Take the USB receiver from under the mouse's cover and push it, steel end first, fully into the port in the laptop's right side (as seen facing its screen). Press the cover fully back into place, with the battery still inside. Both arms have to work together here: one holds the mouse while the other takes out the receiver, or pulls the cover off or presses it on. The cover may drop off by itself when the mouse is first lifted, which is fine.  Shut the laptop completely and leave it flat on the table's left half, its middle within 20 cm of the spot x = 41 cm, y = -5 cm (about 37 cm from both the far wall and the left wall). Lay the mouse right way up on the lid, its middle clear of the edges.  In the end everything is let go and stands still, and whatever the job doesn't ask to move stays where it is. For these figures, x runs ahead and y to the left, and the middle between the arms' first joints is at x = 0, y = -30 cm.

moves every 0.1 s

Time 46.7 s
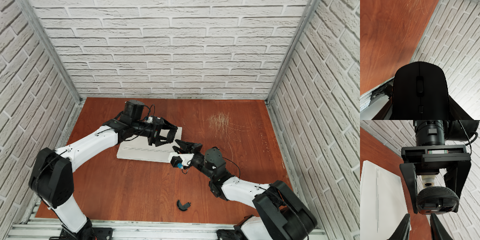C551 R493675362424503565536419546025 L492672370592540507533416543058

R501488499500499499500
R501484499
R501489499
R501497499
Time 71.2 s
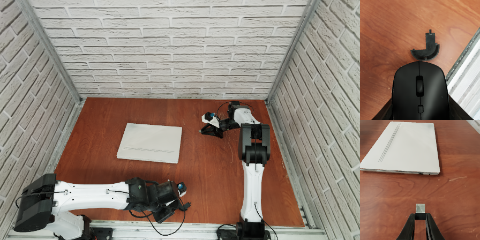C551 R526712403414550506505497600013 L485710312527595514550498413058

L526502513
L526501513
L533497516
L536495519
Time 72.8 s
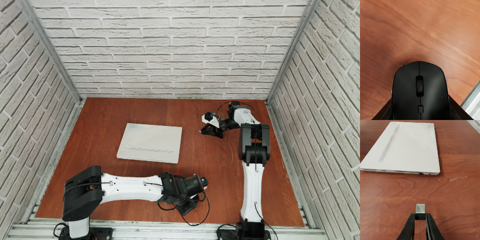C551 R526712403414550506505497600013 L505717320527595514550499414058

L500512505
L500511506
L500508506
L501506506
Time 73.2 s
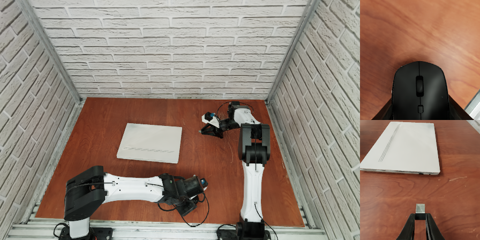C551 R526712403414550506505497600013 L505720320526595514550499414058

L501504505
L500504505
L500504505
L500504505
L499504505
L499504505
L499504505
L499504505
L499504505
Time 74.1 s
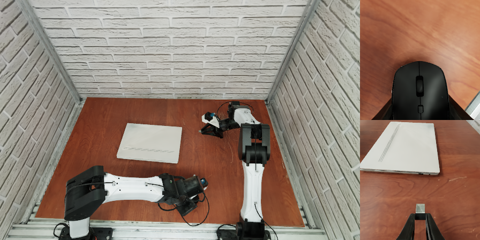C551 R526712403414550506505497600013 L505720320527595515551499414058

L499504504
L500503502
hold
hold
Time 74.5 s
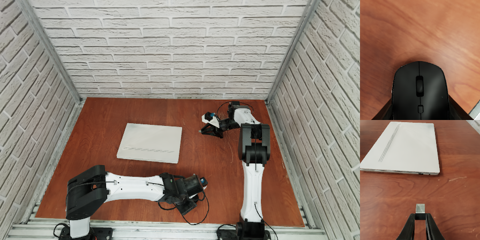C551 R526712403414550506505497600013 L505721321526595515551499414058

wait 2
L500501500500499500490
L500502500
L500503500
L500505500
L500505499
L500505499
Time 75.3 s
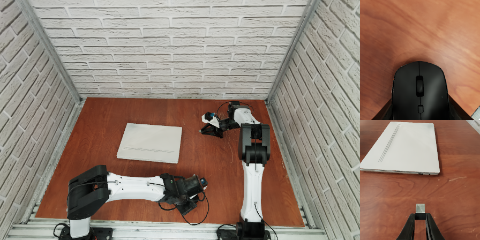C551 R526712403414550506505497600013 L505722321526595515551499414058

L500504498
L501503496
L500503496
L500502498
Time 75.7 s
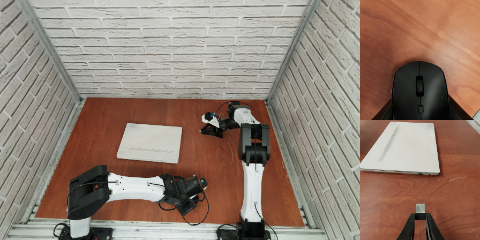C551 R526712403414550506505497600013 L505722321527595515551499414058

L499502498
L499502498
L499502498
L499502498
L499502498
L499502498
L499502498
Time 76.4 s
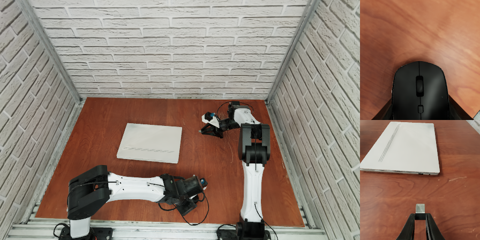C551 R526712403414550506505497600013 L505723321527595515551499414058

L499502498
L499501498
L499501498
L499501498
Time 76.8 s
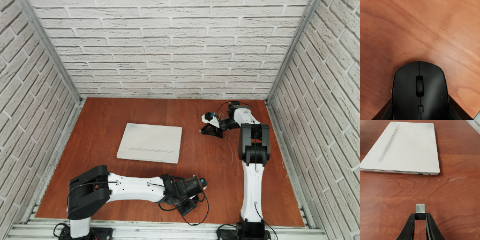C551 R526712403414550506505497600013 L505723321527595516552499415058

L500501498
L499501498
L499501498
L499501498
L499501498
L499501498
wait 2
L500503499
L500506499
L501506500
L501508500
L500511500
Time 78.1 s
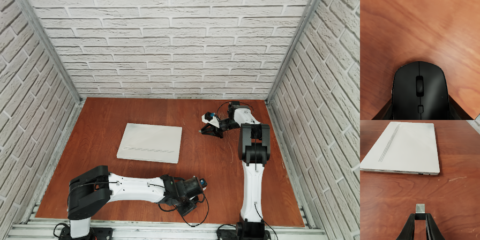C551 R526712403414550506505497600013 L505723321526595516552500415058

L500512499
L500515499
L497518499
L496518498
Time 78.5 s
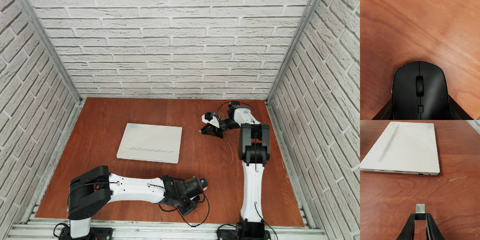C551 R526712403414550506505497600013 L506723322529594517552499415058

L495518498498500502490
L494518497497500503490
L493518497497500503490
L493518497497500503490
L493518497498500504490
L493518497498500504490
L493518497497500504490
L493518497497500504490
L491503499497500504490
L489489502497500504490
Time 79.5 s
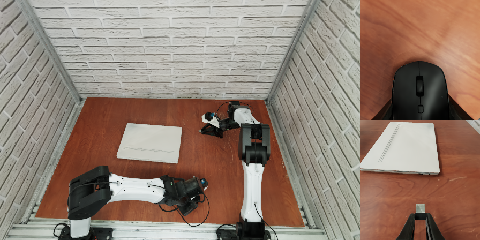C551 R526712403414550506505497600013 L507723322529594517552499415058

L489486503497500504490
L489472505498500503490
L490458509
L494455511
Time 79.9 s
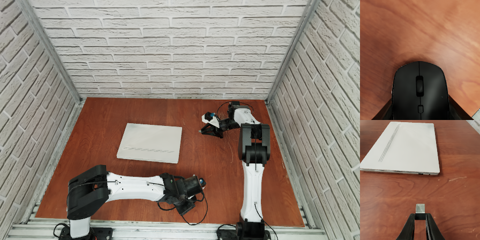C551 R526712403414550506505497600013 L502721322522596515552501415058

L493452521500502495490
L487457528500504495490
L483464531500504496490
L481471534501506496490
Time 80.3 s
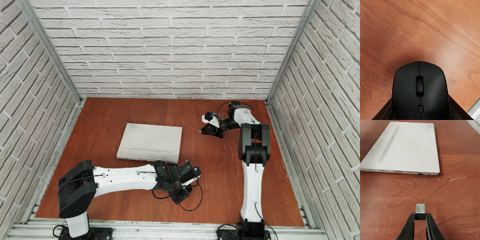C551 R526712403414550506505497600013 L497713330522596514553500415058

L482476534501508496490
L481480536501509495490
L487483526501507495490
L487484525501508495490
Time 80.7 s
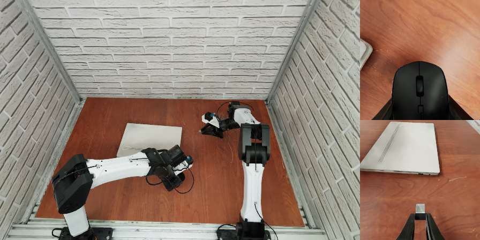C551 R526712403414550506505497600013 L490712341523596513550500414058

L484485527501509495490
L480485532501509495490
L484485526501507496490
R496503498 L485486525501508496490
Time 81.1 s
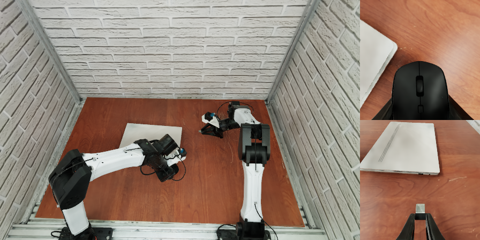C551 R526712403414550506505497600013 L483712350523596512547500412058

R491505496 L485486527501509495490
R487508494 L483486534501509495490
R488505494 L488485530502507495490
R486501496 L489487530502508495490
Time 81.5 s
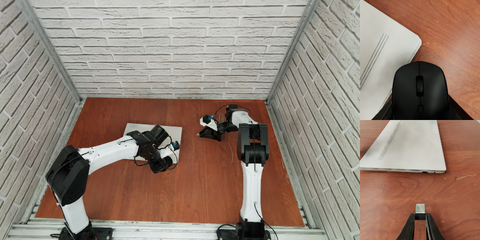C551 R524716401414550504505500600013 L476711359525596511543499410058

R486497498503500500490 L488491530501509496490
R485498497503501500490 L484492535500510496490
R487493498504500500490 L487491529501507496490
R487490500505501500490 L486490528501508496490
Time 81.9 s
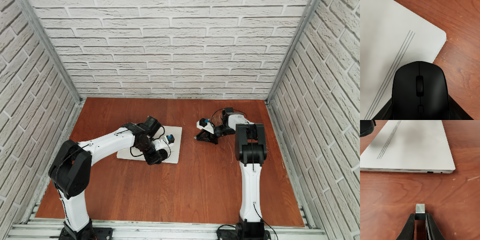C551 R520720399414550503504502600013 L470712368525596510539499408058

R486488501506501500490 L485490529500509496490
R485490499505501500490 L484490536500509495490
R487489501505500500490 L486491528501507496490
R488490502505500499490 L485492526500507496490
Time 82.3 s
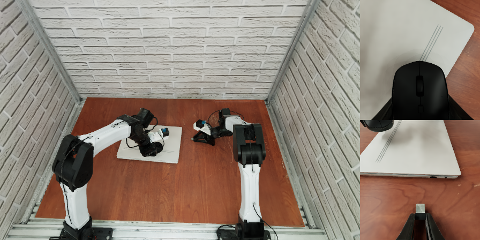C551 R516721398413550503504501600013 L464712378526596509536499407058

R489490503505501499490 L484491527500508496490
R488492502504501499490 L483491535500509495490
R490491502504501499490 L485492527501507496490
R490490504505501499490 L483493525500507496490
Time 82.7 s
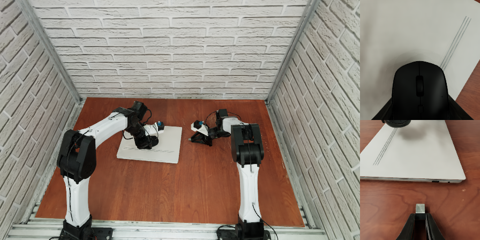C551 R513722398413550503505501600013 L458712388527596508532499405058

R491491505505501499490 L484494525500508496490
R490491505504501499490 L484494530500508496490
R492491504504500498490 L487494522500506496490
R491493504504500498490 L491501512500505496490
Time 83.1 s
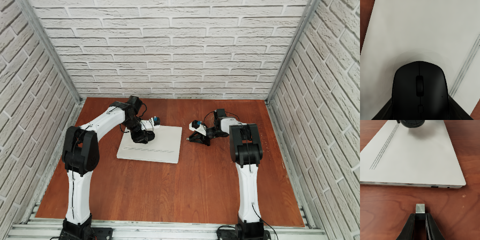C551 R511722398413549504504500600013 L453713396527596508527500404058

R491495506504501498490 L498507504499505496490
R492495507504501498490 L501509504499504495490
R492497507503501498490 L502511503499503495490
R493498507503501498490 L503509502500503495490
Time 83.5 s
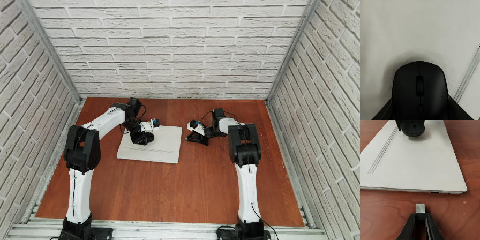C551 R508722399413549504504500600013 L452718396527596505525498403058

R494499508503501498490 L503506502501502495490
R494499508503501498490 L502506502501502495490
R494501508503501497490 L502506503500501495490
R495503507503501497490 L501506501500501496490
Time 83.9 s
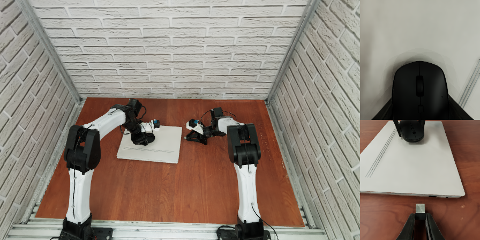C551 R507721399413549504504499600013 L453719397528596506524499403058

R494504507503501497490 L500509499499501497490
R494505507502501497490 L500512499499501497490
R495505507502501497490 L499513499498501498490
R497505506502501498490 L499512498
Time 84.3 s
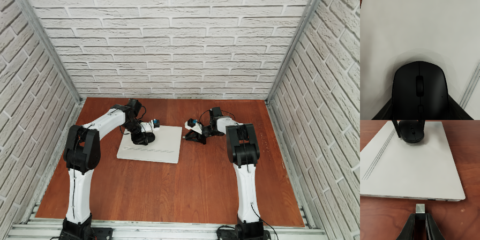C551 R506721400413549504504499600013 L453719397530595507524500403058

R498505505502501498490 L498512498
R499504505502501498490 L498512498
R499504505502501498490 L498512498
R499504504502501497490 L499512498
R499504504502501497490 L499512498
R499503504502501498490 L498512498
R499503504502501498490 L498512498
R499503504502501498490 L498512498
R499503504502501498490 L498512498
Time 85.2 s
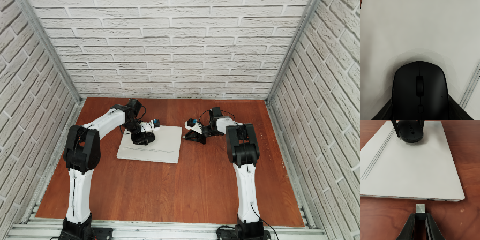C551 R506722401413549505505499600013 L453719397530595507524500403058

R499503504502501498490 L498512498
R499503503 L498512498
R499504502 L499512498
R499504502 L499512498
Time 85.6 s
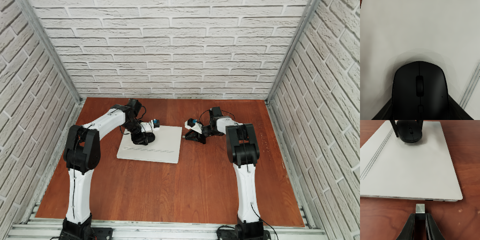C551 R506722401413549505505498600013 L453719397530595507524500403058

R499504501 L498512498
R499504501 L498512498
R499504501 L498512498
R499504501 L498512498
R499504501 L498512498
R499504501 L498512498
R499503500 L499512498
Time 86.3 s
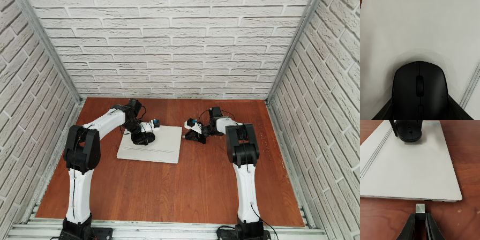C551 R505722401413549506505497600013 L453719397530595507524500403058

R500503500 L499512498
R500502500 L498512498
R501502499 L498512498
R501502499 L498512498
R498502500 L498512498
R496502501 L498512498
